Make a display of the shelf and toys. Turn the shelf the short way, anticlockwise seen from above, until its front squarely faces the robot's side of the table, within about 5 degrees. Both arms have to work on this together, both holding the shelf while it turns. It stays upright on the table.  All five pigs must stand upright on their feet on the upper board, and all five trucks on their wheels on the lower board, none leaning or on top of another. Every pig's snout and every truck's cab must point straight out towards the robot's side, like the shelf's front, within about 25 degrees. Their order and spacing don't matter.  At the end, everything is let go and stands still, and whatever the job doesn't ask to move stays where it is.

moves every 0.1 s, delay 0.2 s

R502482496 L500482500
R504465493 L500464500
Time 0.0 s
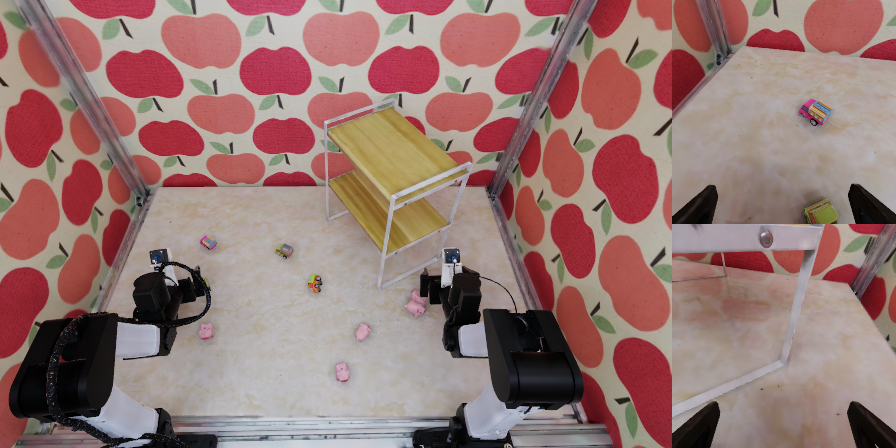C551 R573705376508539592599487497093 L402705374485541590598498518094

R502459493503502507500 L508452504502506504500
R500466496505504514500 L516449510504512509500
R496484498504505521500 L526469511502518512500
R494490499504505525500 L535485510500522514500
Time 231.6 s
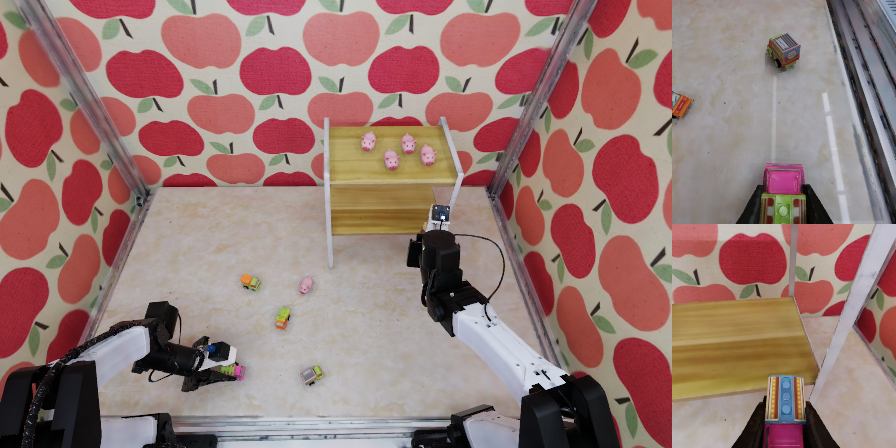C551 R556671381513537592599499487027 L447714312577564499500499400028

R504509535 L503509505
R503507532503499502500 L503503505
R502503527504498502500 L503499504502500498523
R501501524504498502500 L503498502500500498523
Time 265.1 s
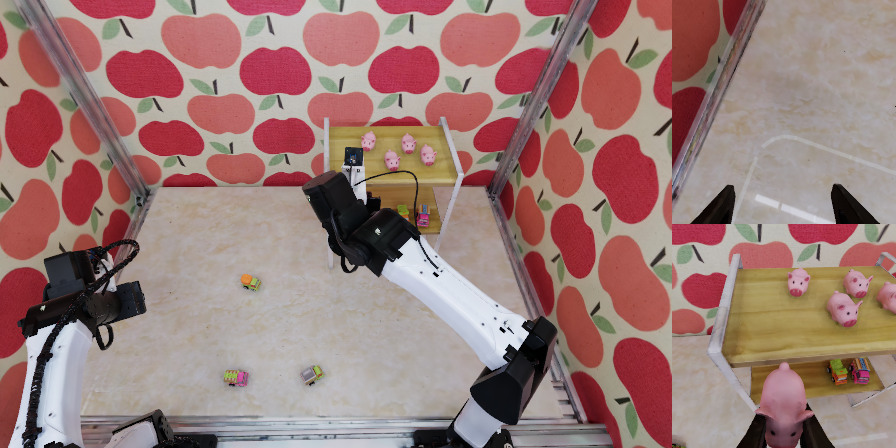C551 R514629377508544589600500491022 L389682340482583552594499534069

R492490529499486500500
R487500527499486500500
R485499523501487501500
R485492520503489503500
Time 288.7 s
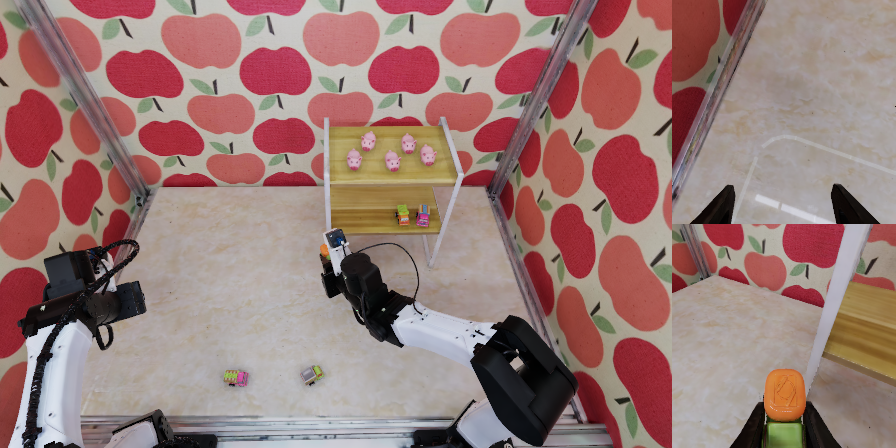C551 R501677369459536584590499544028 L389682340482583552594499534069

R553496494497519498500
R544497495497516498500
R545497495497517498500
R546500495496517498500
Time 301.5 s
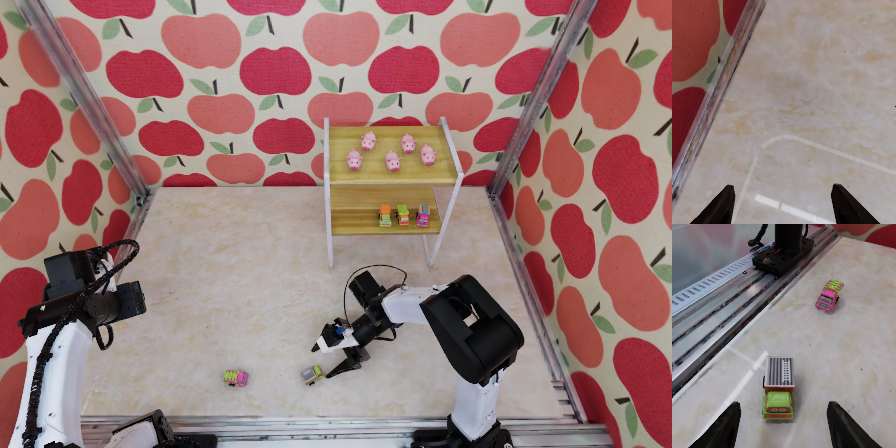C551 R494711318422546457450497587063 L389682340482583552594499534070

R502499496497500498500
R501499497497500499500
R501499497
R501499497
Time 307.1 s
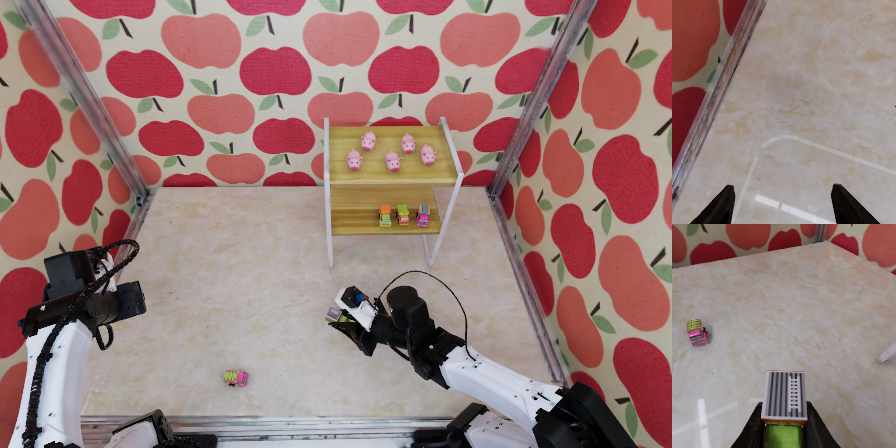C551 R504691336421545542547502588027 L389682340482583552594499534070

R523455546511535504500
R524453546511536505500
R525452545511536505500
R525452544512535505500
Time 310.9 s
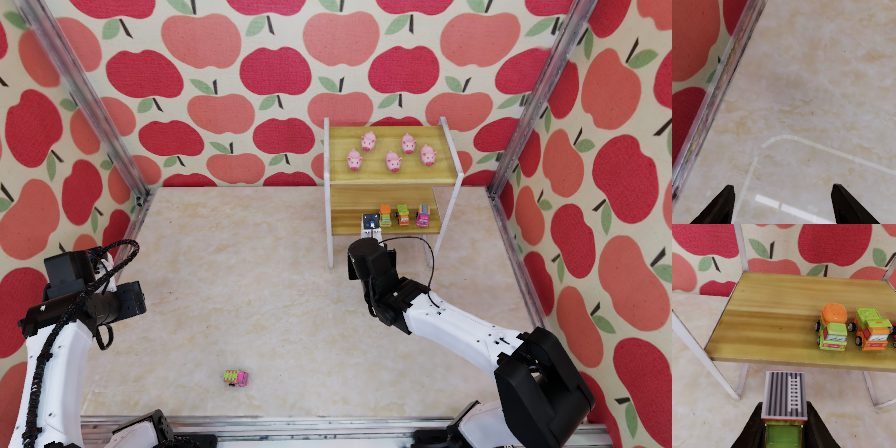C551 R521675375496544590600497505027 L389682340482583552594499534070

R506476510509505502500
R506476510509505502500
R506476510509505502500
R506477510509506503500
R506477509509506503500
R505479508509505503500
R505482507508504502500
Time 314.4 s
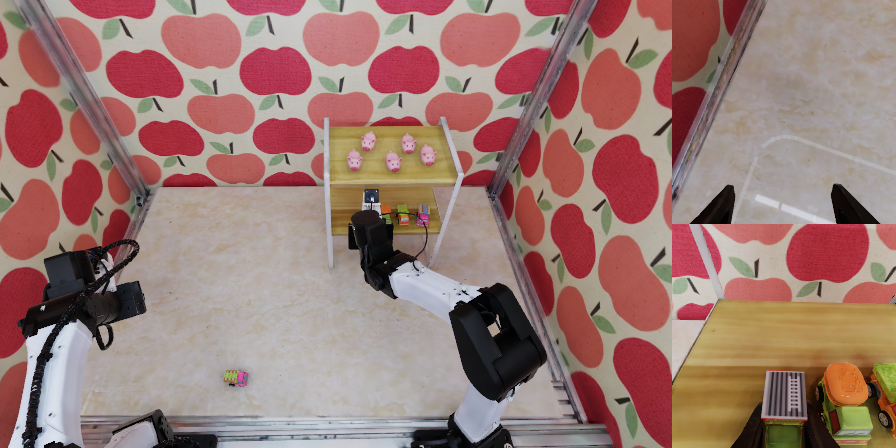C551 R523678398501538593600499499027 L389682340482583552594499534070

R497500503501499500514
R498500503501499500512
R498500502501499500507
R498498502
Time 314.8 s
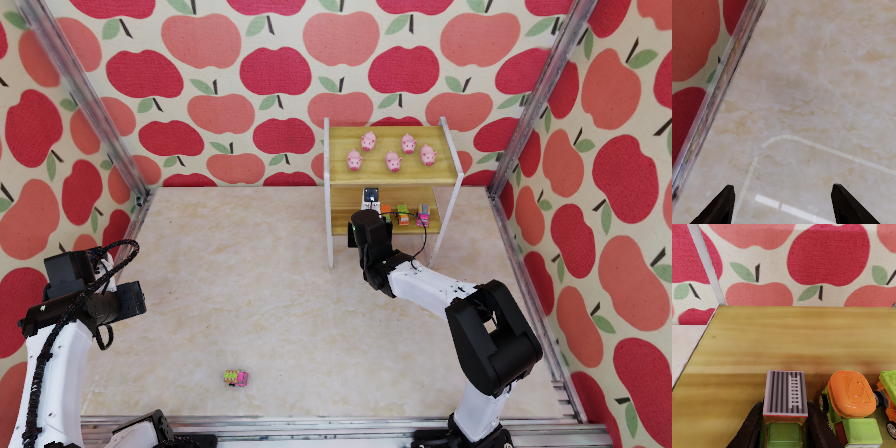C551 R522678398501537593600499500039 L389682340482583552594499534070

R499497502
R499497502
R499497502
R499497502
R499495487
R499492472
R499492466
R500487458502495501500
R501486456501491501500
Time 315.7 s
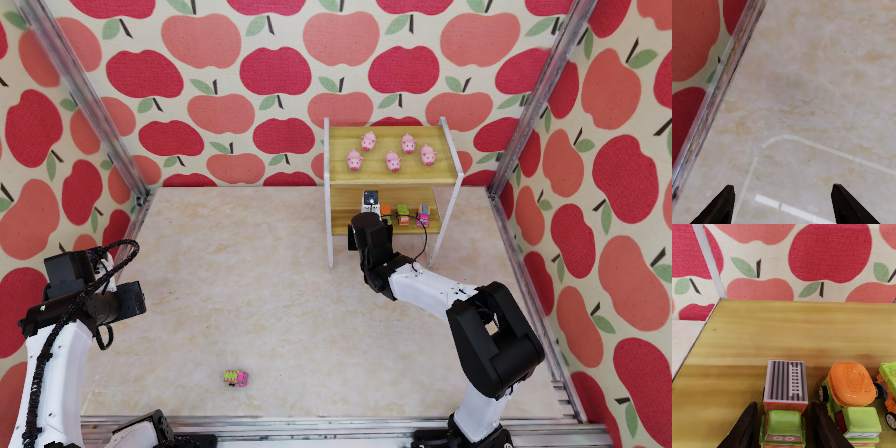C551 R522678394499538593600498501039 L389682340482583552594499534070

R502491454500488500500
R493495453499484499500
R484502452498480498500
R482508455497480497500
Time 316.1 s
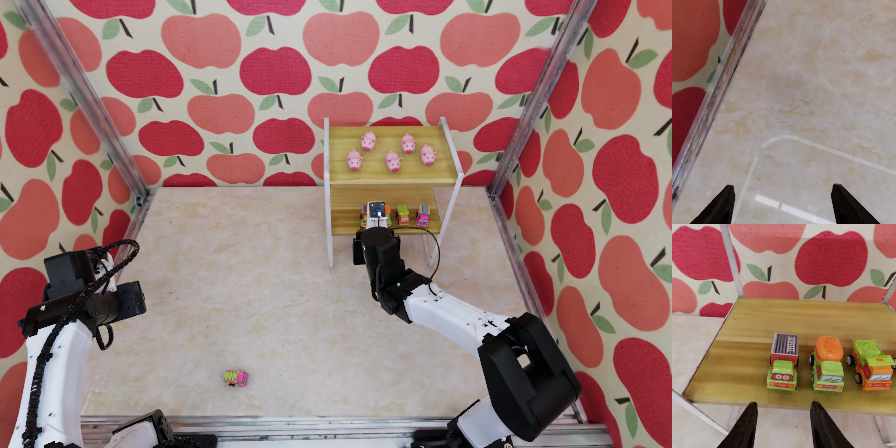C551 R523672382490534593599501510039 L389682340482583552594499534070

R476514458496480497506
R471516460496480497506
R470518462497480497500
R469521464497480497500
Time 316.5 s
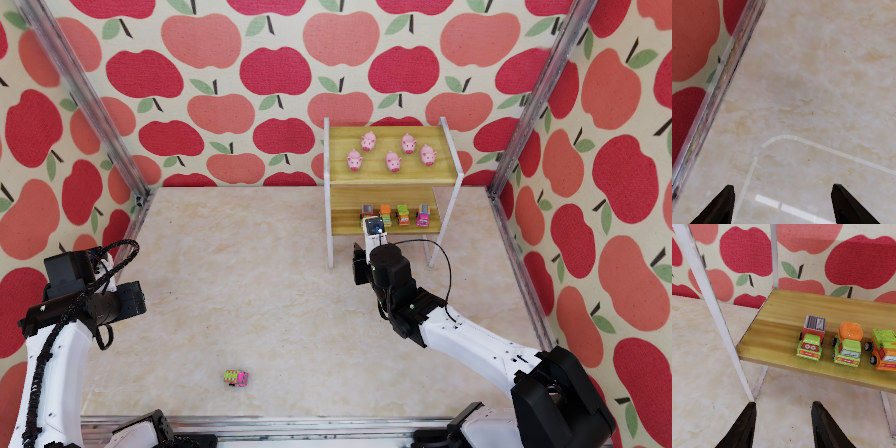C551 R517672370473536589596500529044 L389682340482583552594499534070

R468520465498480498500
R468517468499481499500
R466514469500480500506
R465512470500480500506
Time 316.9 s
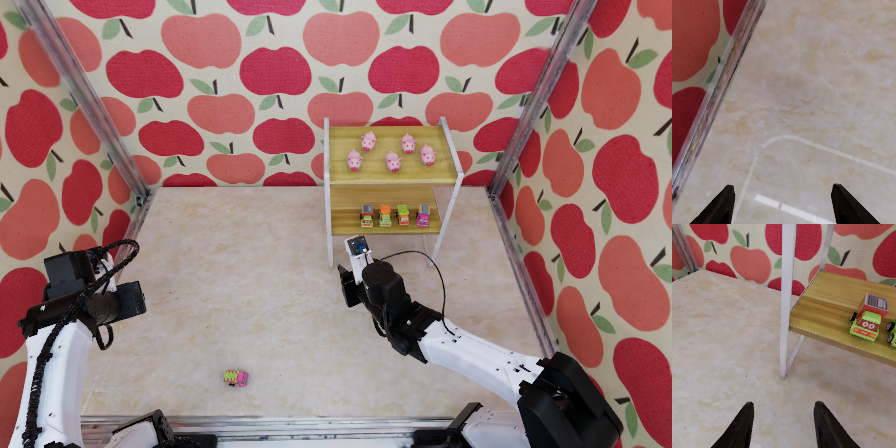C551 R507679360458541581588498547044 L389682340482583552594499534070

R466513471500481500500
R465517470500480500500
R465520468500480500500
R467518470500481500500
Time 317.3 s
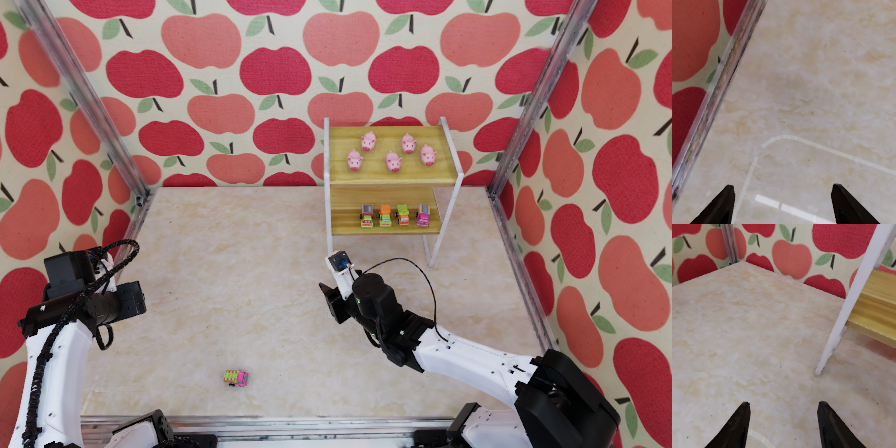C551 R499681353445541573580498561049 L389682340482583552594499534070

R466516469500480500507
R465515469500480501507
R467515469500480501500
R466515468500480501500
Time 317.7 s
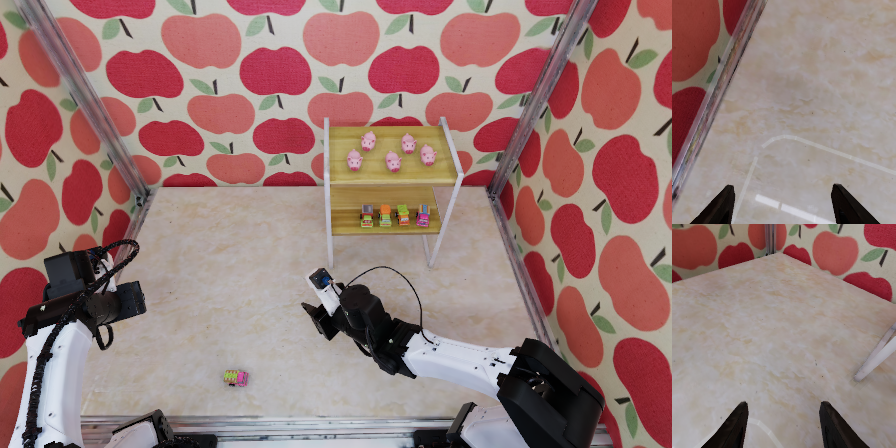C551 R488687345433543561567498574054 L389682340482583552594499534070

R465513468500479501500
R466511469500480501500
R464508469501480502507
R461503469501479503507
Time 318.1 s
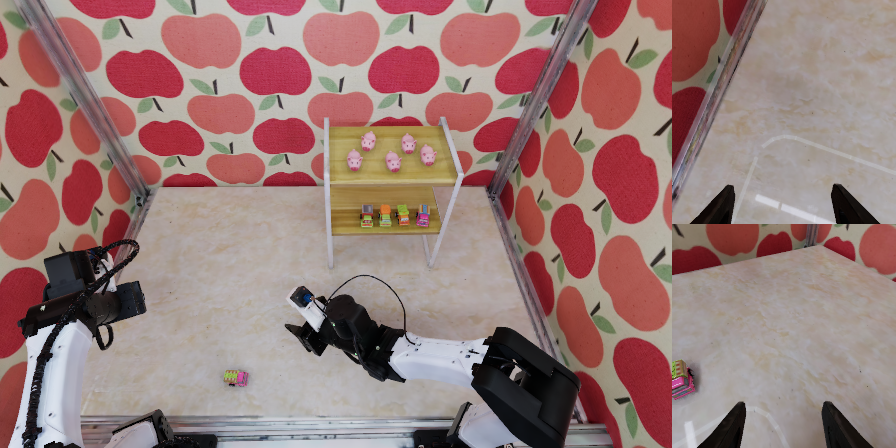C551 R478695335424547544549499587056 L389682340482583552594499534070

R462500471502480504500
R462502470501479504500
R463505469501479504500
R464506470501480503500
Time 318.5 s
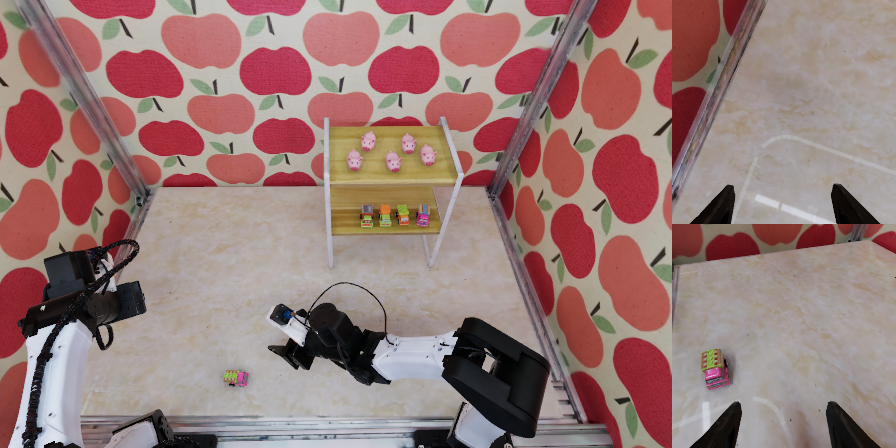C551 R469698328418548531535499594062 L389682340482583552594499534070

R466508470501480503500
R470507473501481503500
R474508475500483503500
R479507478500485503500
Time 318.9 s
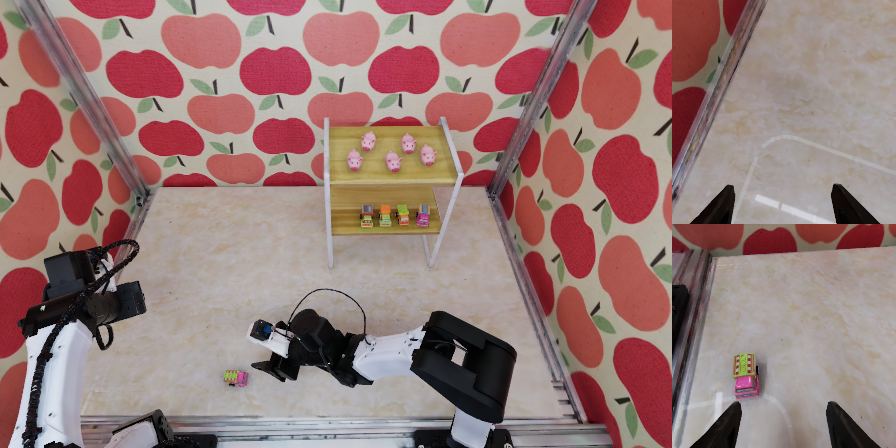C551 R459703321414548515518500598062 L389682340482583552594499534070

R485502482500489503500
R490503486500492503500
R493504490501494503500
R494507491501495503500
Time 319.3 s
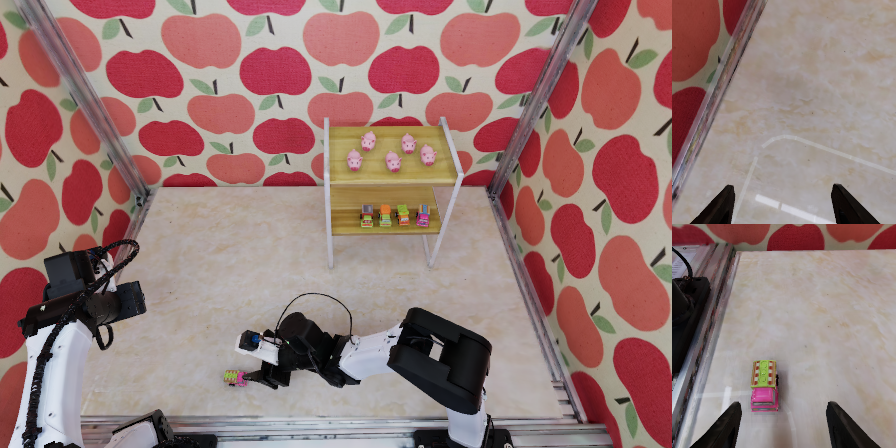C551 R454707317413548505506501600062 L389682340482583552594499534070

R495507491500495502500
R495505491500496503500
R496505491500496503500
R496506492500496502500
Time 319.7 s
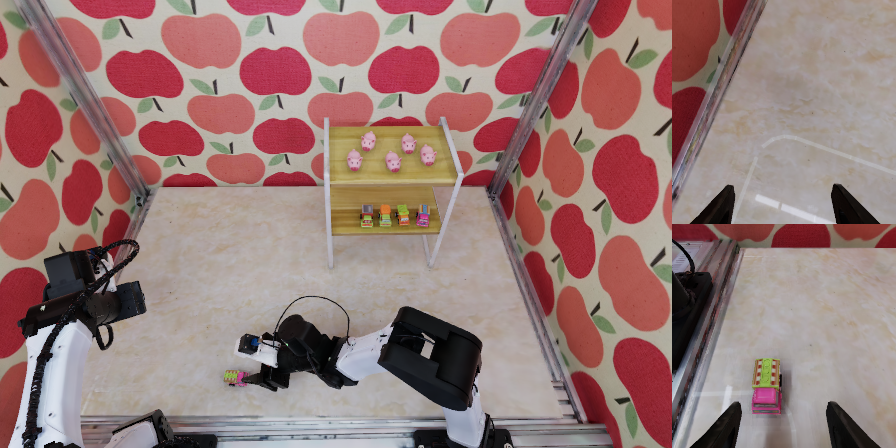C551 R453710316412548503504501600062 L389682340482583552594499534070

R497506491500496502500
R498503491500496502500
R498500492500497502500
R498500492500497502500
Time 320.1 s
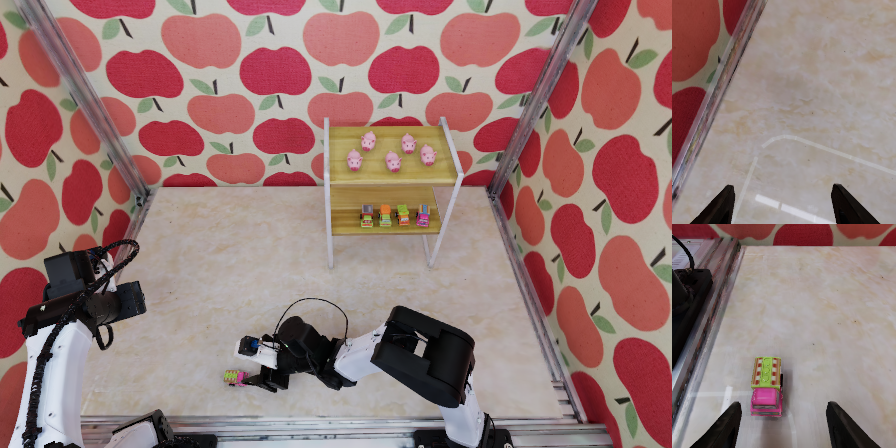C551 R452712316412547502503501600062 L389682340482583552594499534070

R499500492500497501500
R499501492500497501500
R499501491500497501500
R499501491
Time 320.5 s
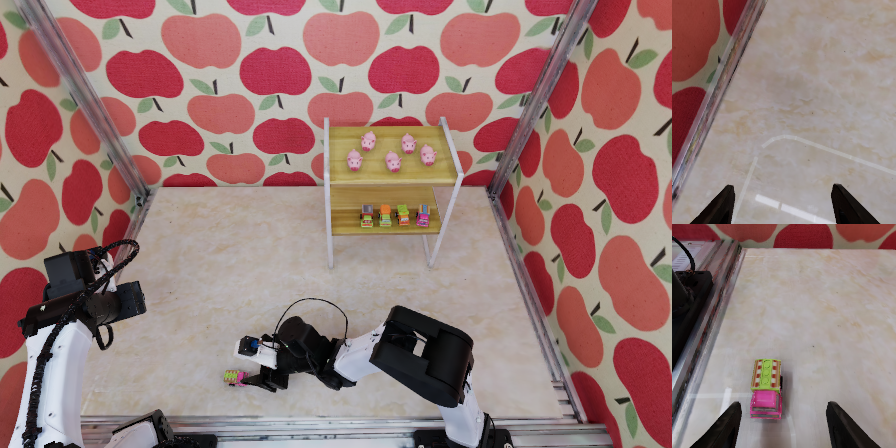C551 R452711316411546502503500600062 L389682340482583552594499534070

R499501491
R500502491
R500502492
R500502493
R501503494
R501503494
R501503494
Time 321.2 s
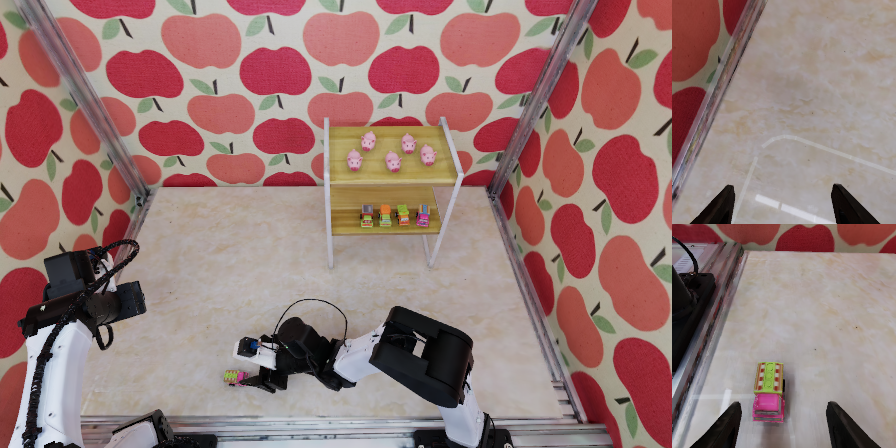C551 R452711315411545502502500600062 L389682340482583552594499534070

R501503494
R501503494
R501503494
R501503494
R502503496
R502504497
R503504498
R503504498
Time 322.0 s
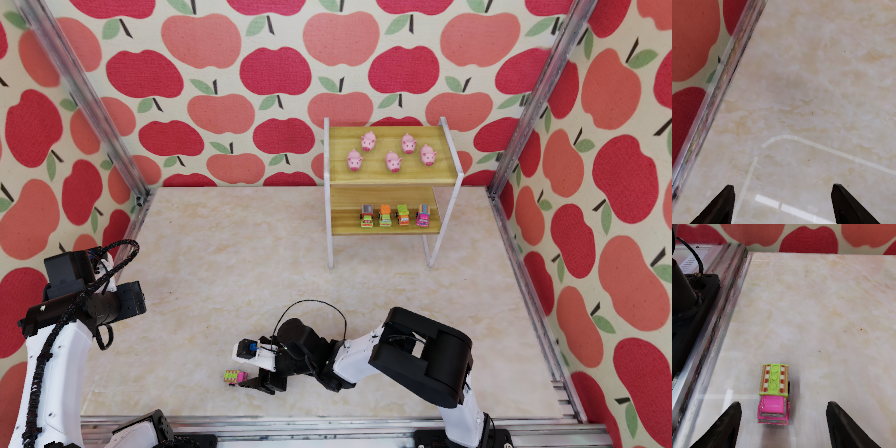C551 R451711314411545500501500600062 L389682340482583552594499534070

R503504499
R503504498
R503504498
R503504499
R503504499
R503504498
R498511495499500499495
R492518492499500499495
R489523493499501498491
R486520497500502499491
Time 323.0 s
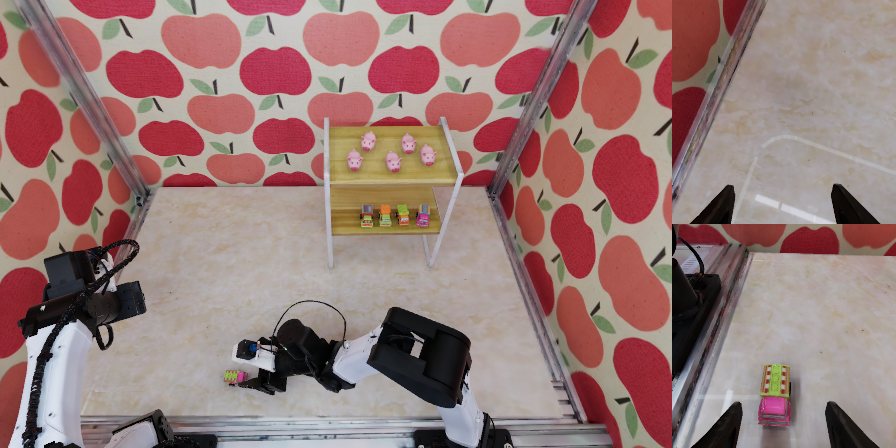C551 R451712313411545500500500600059 L389682340482583552594499534070

R485510505501503502492
R484505509501504504500
R489500509501504503500
R492498507500504502500
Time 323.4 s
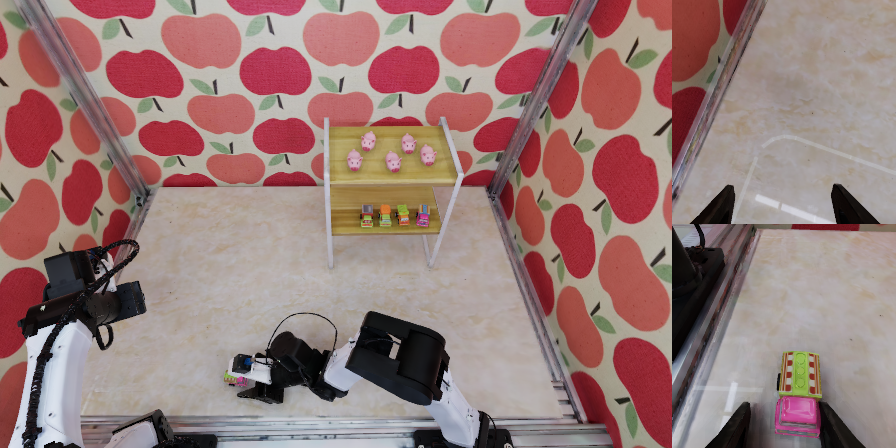C551 R448721310412547497497501600048 L389682340482583552594499534070

R496498505500503501495
R497498505500503500495
R497498505500503500491
R497498505500503500491
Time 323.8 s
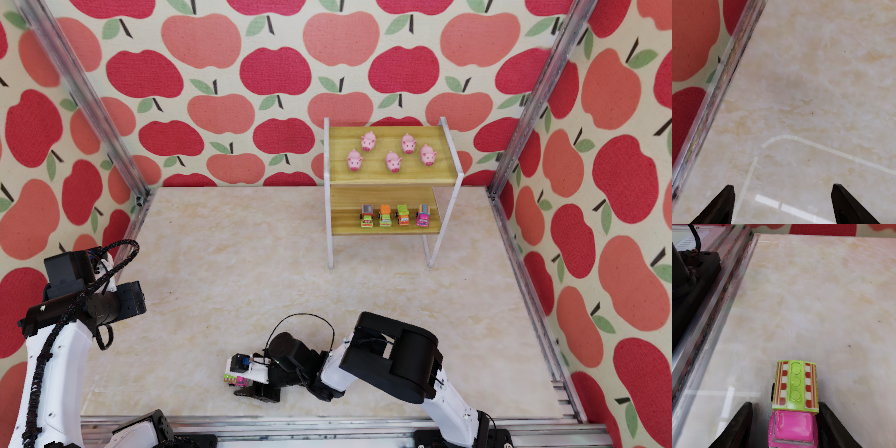C551 R446721310411546498498500600045 L389682340482583552594499534070

R497498505500503500491
R497498505500503500491
R497498505500503500491
R497498505500503500491
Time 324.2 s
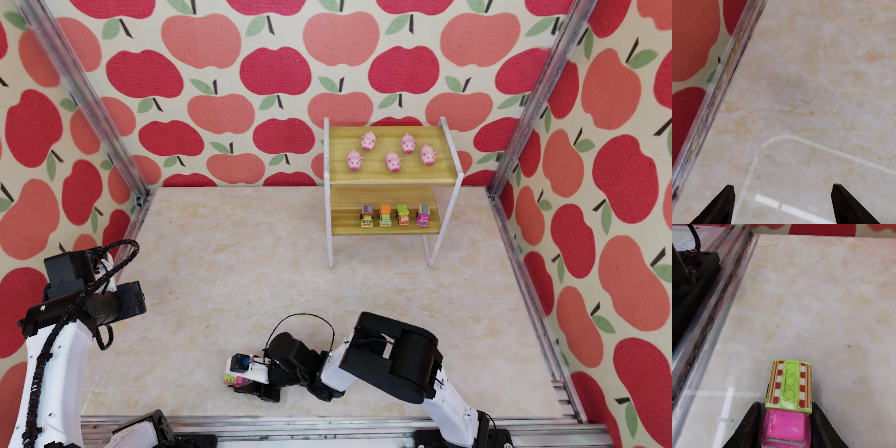C551 R446721311411546498498500600031 L389682340482583552594499534070

R498498504499503500491
R499500503499502500495
R500501502499501500495
R500501501499501500495
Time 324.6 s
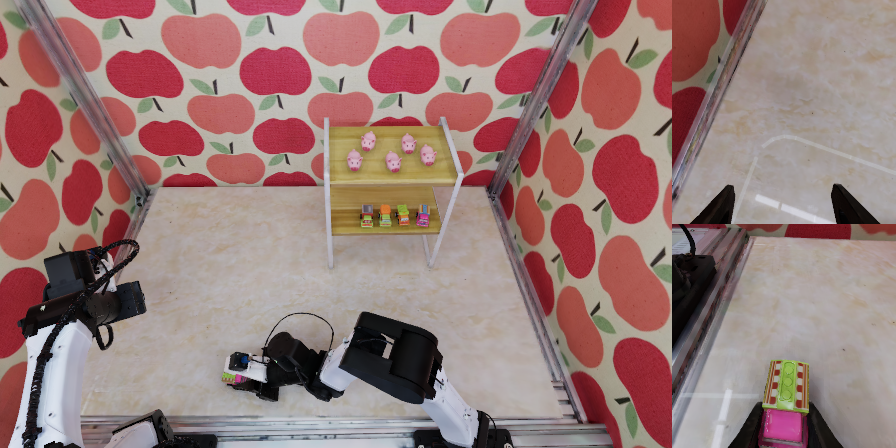C551 R446721312411546500500500600030 L389682340482583552594499534070

R500500501499500500506
R500484501500503500500
R500468501500506500500
R510452509501514501500
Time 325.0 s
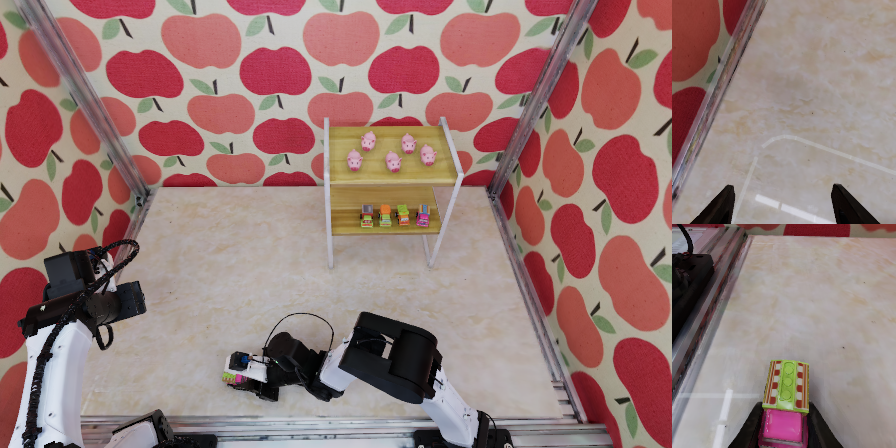C551 R446721312411546500501500600030 L389682340482583552594499534070

R520439518501520503500
R532450526501523502500
R539470529499524499500
R540487527498522496500
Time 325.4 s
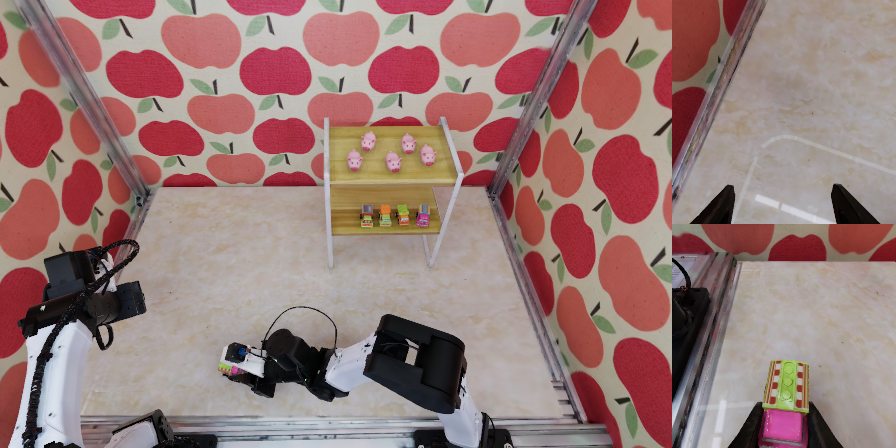C551 R447706314410542511512498599030 L389682340482583552594499534070

R543492530498522496500
R544487532499522498500
R542484531500521499500
R541483531500521500500
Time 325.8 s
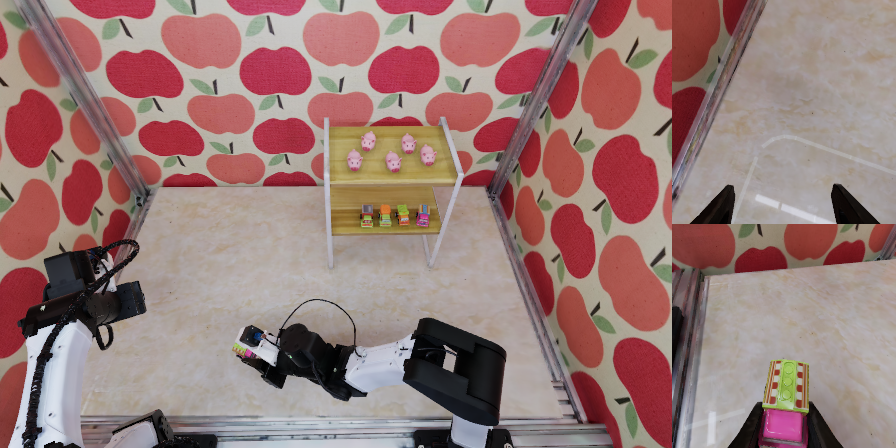C551 R458698322415542530533499594030 L389682340482583552594499534070

R542483530500521499500
R542486528499520499500
R544486528499520499500
R545487528499521499500
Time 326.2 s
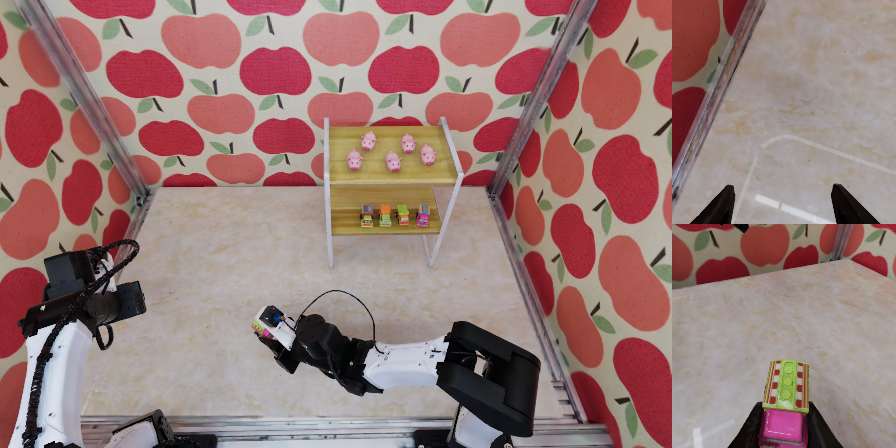C551 R467691330421540547550498586030 L389682340482583552594499534070

R544490527499520498500
R544489527499521498500
R545489527499521498500
R544489526500520499500
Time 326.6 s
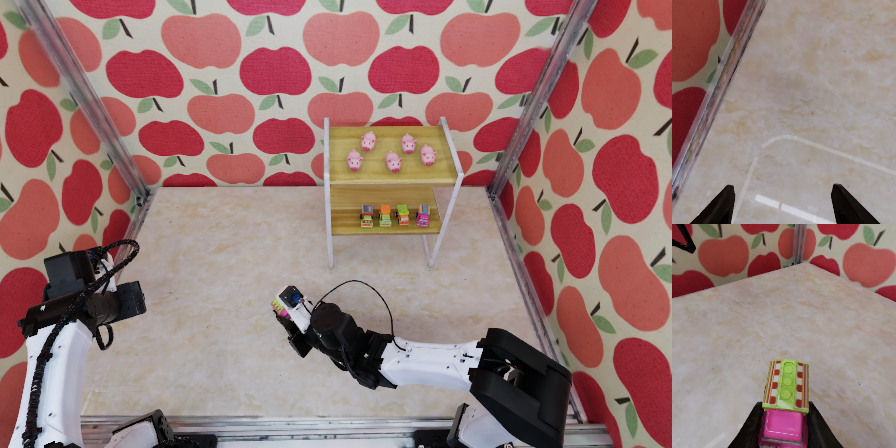C551 R477685339430539560565499576030 L389682340482583552594499534070

R544486527500521499500
R544484527500521500500
R543484526500520500500
R542479527501521501500
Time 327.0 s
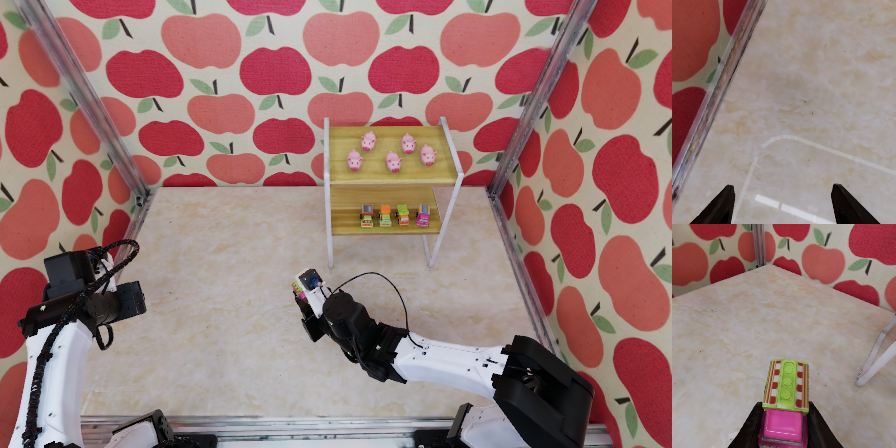C551 R486682346441539571577498564030 L389682340482583552594499534070

R541474528502521501500
R539473527502520502500
R541474528502521502500
R542475528501521502500
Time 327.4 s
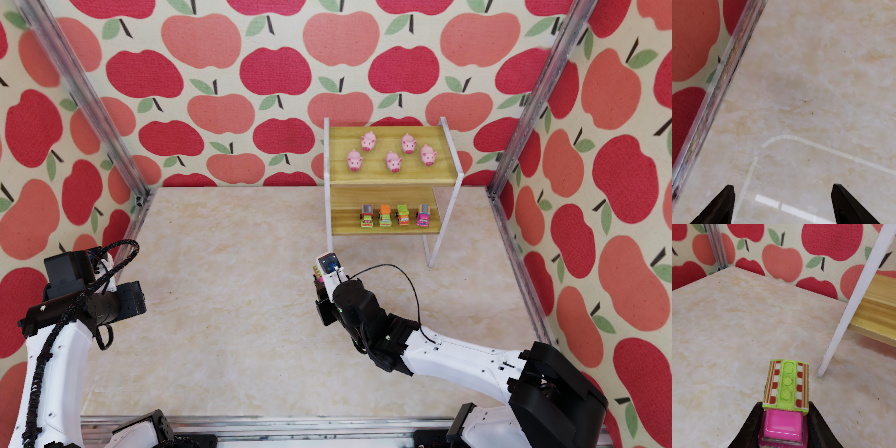C551 R498677355458539582588498547030 L389682340482583552594499534070

R540477527501520501500
R534480529502519501500
R528485528501517501500
R523491526501515500500
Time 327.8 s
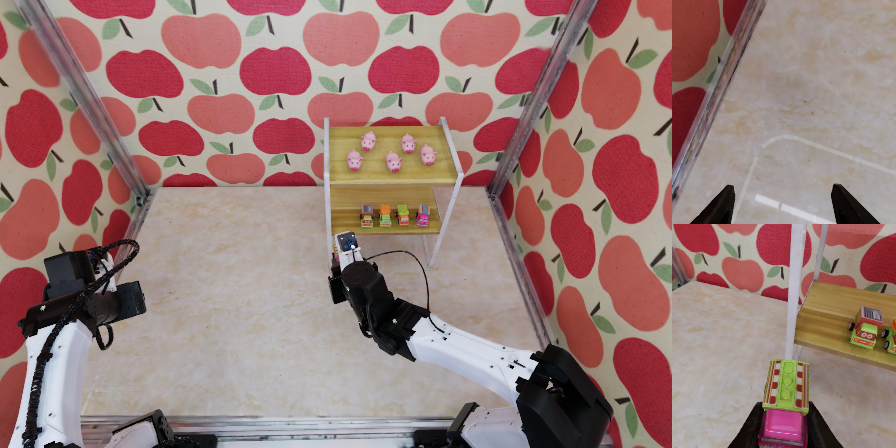C551 R507670364473537589596499530030 L389682340482583552594499534070

R520495522500513500500
R516496514500510500500
R512496512500507500500
R509497512501505500500
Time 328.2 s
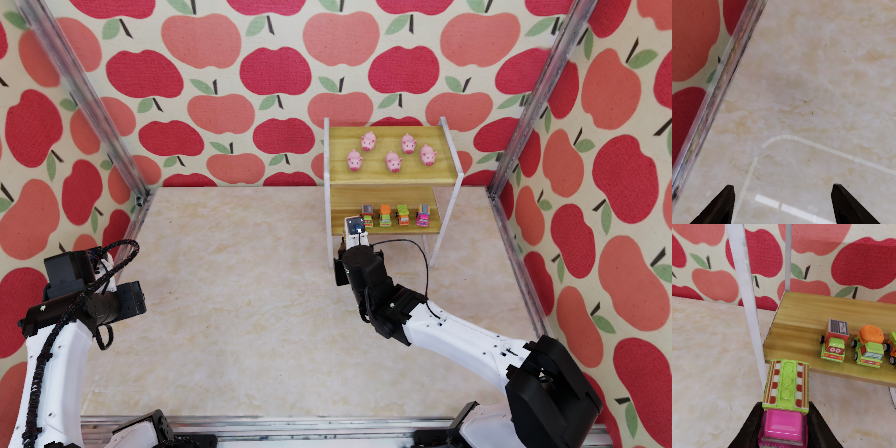C551 R511669371482536591598499520030 L389682340482583552594499534070

R508498513501504500500
R507498513501503500500
R505494513502503501500
R504491513503502501500
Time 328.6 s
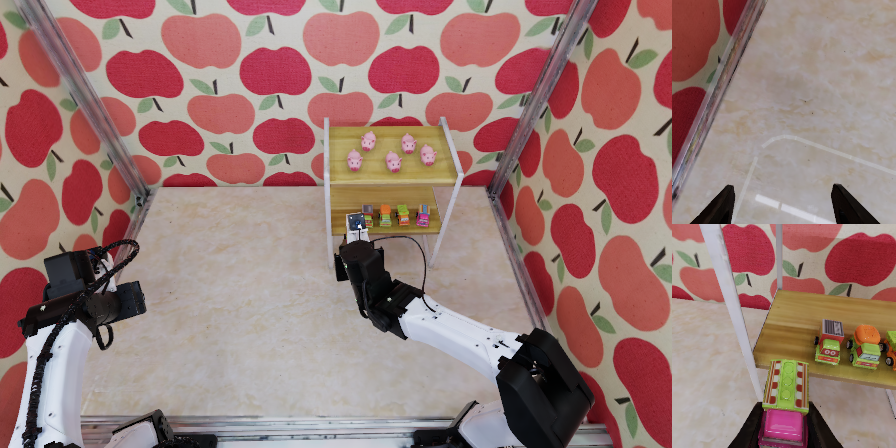C551 R512671373485538591599499516030 L389682340482583552594499534070

R502491513503501502500
R503491510503501502500
R502490507503501502500
R502489505503500502500
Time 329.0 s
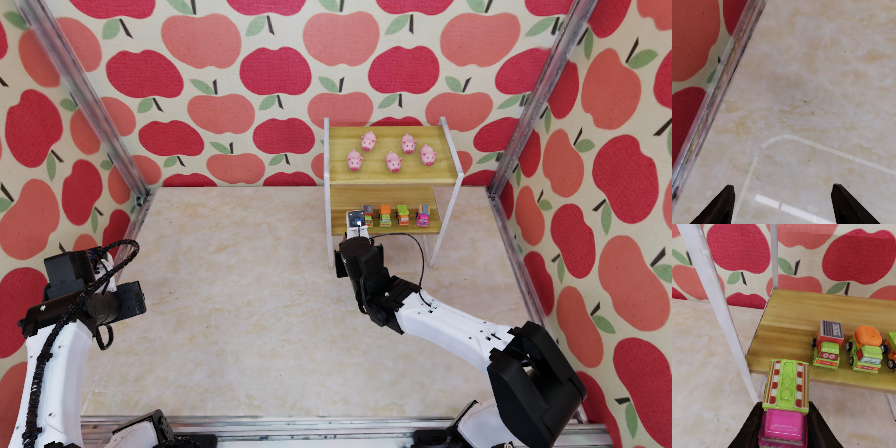C551 R512672376487539591599498515030 L389682340482583552594499534070

R502489505503500502500
R502489505503500502500
R503489505503501501500
R503489505503501501500
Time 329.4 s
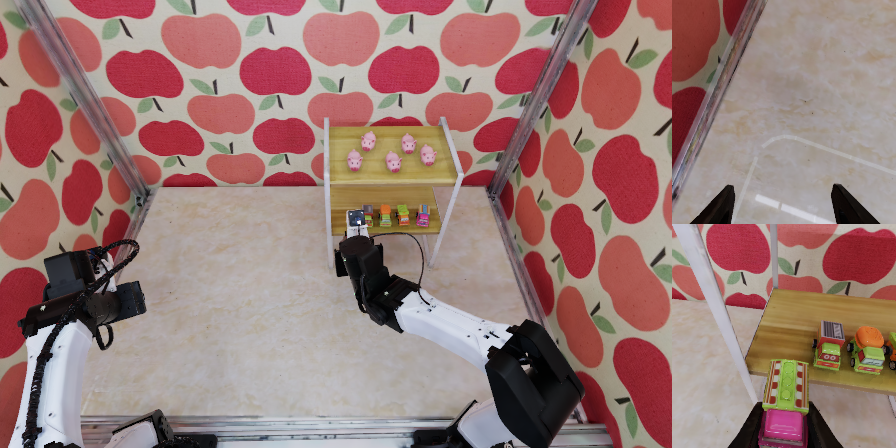C551 R512672377487539591599499515030 L389682340482583552594499534070

R503489504503501501500
R503490504
R503491504
R503490504
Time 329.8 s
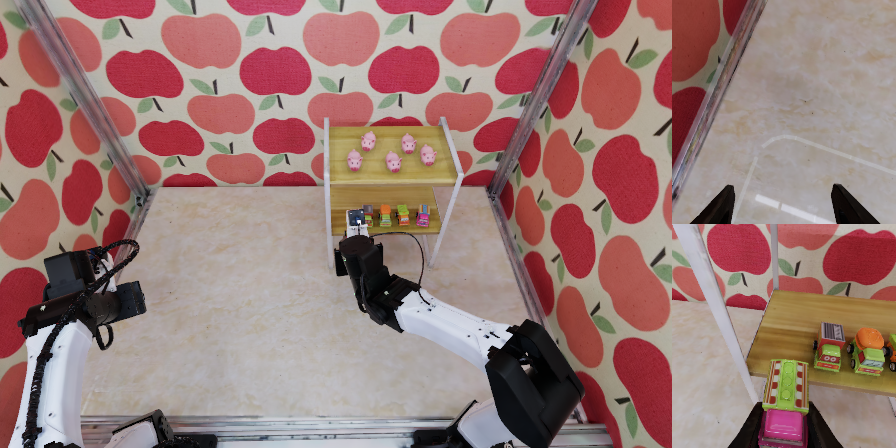C551 R512672377486538591599499515030 L389682340482583552594499534070

R503491504
R503491504
R503490504
R503491504
R503491504
R503491504
R503490504
R503491504
R503491504
R503492504
R504492503
R504492503
R504492503
R503492503
R503492503
R503493503
R502493502
R502494502
R502494502
R501495513
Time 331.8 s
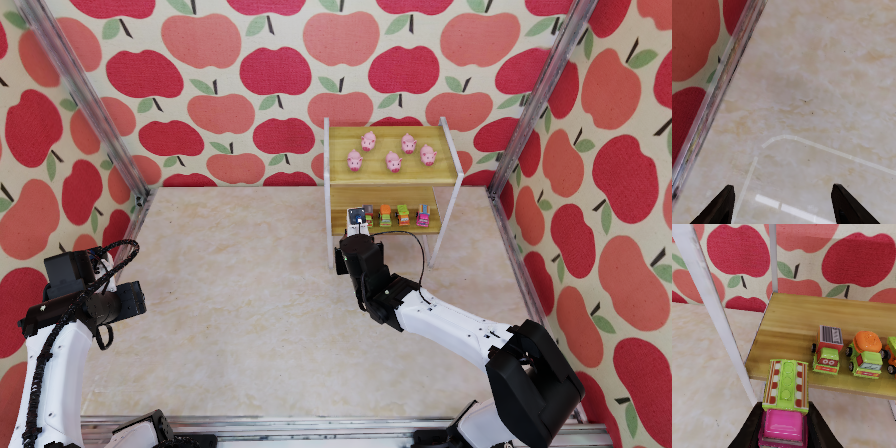C551 R512671377487537592599499515030 L389682340482583552594499534070

R499496524
R497501535
R495508538
R495510535
R494509531
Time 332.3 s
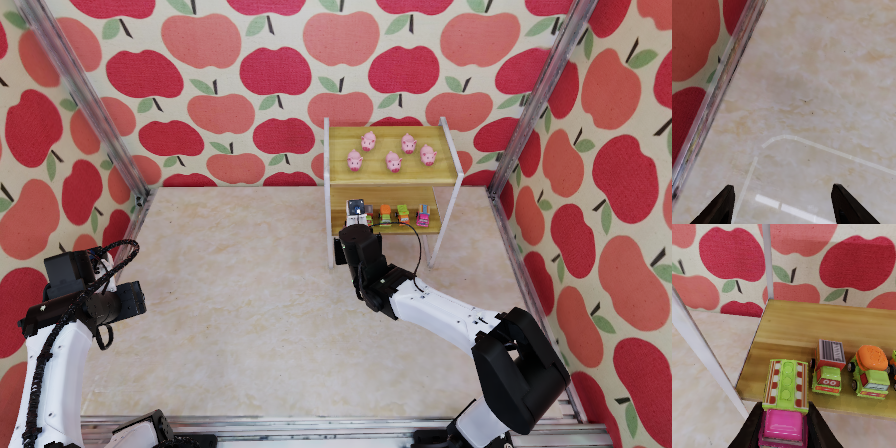C551 R512671385489537592599499513030 L389682340482583552594499534070

R494505526502498501500
R494502523502498502500
R496503517502498502500
R498504513
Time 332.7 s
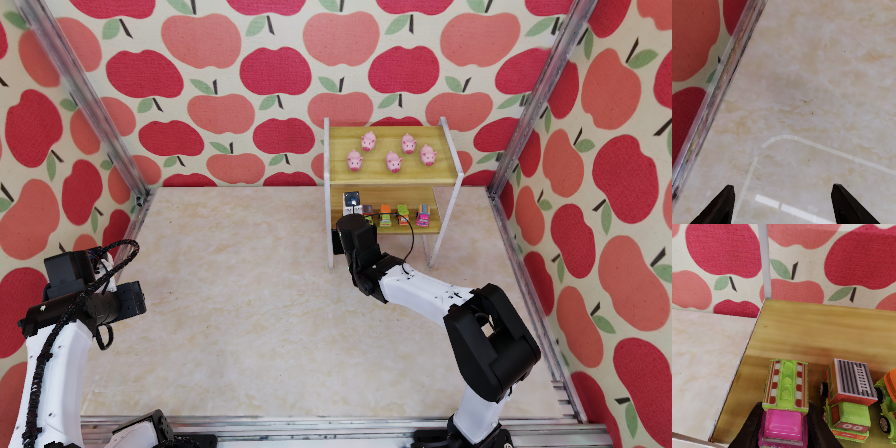C551 R510677395489538592599499513030 L389682340482583552594499534070

R498502507
R498499505
R499496503502499501514
R499496503502499500511
